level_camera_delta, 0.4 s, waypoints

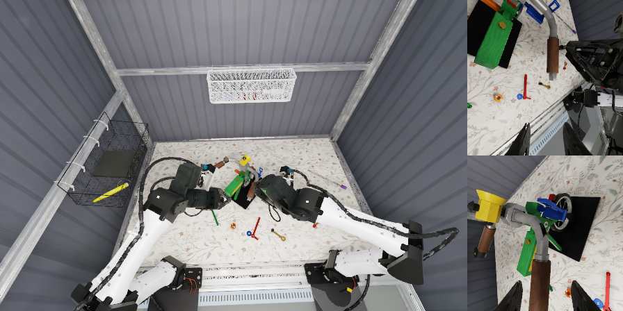R 97 661 382, -32 65 69, 75 62 -23, 49. L -38 623 313, 70 66 28, 71 -64 -29, 34. Camera 898, -1 77 64, 100 1 0

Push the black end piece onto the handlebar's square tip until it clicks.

R575489537497460455499 L500500500500500500501
